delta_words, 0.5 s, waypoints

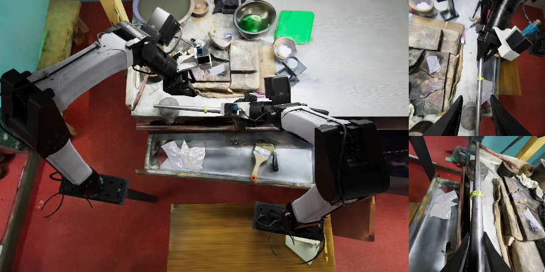R 80 742 319, -76 60 25, 5 -33 94, 22. L -34 633 350, 60 80 -9, 6 -16 -99, 48. Camera 792, 0 95 30, 100 0 0

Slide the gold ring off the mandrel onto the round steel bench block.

R left 6 up 61 away 23 tipaway 12 ccw 1 tipleft 5 close 22 L right 5 up 2 near 2 tipnear 1 tipright 2 close 1
